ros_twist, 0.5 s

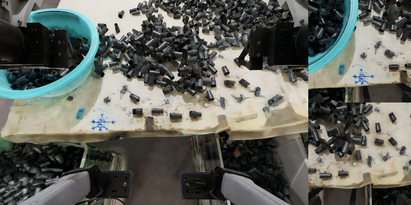R 271 -234 321, 48 0 -88, 1 -100 1, 92. L 271 232 320, 48 -1 -88, 0 -100 2, 92. Camera 52 2 563, 42 1 -91, 1 -100 -1

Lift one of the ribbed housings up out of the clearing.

right_twist: {linear: {x: 0.085, y: -0.043, z: -0.066}, angular: {x: -0.04, y: 0.06, z: 0.10}}
right_gripper: {position: 0.044}
left_twist: {linear: {x: 0.000, y: 0.000, z: 0.000}, angular: {x: 0.00, y: 0.00, z: 0.00}}
left_gripper: {position: 0.092}
